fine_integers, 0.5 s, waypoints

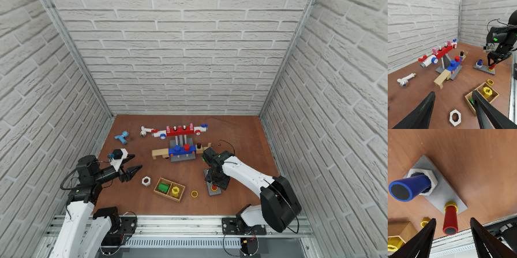R 176 -185 74, 0 -1 -100, -46 -89 1, 60. L 218 198 227, 63 -72 -28, -75 -66 -1, 64. Camera -140 -73 889, 64 1 -77, 1 -100 0
17592,-18508,7426,30410,-7355,43,5961,21758,19779,22696,19810,-9145,15019,6365

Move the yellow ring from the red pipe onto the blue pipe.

17385,-18167,7538,30509,-7685,-162,5958,21766,19783,22724,19809,-9144,15022,6384
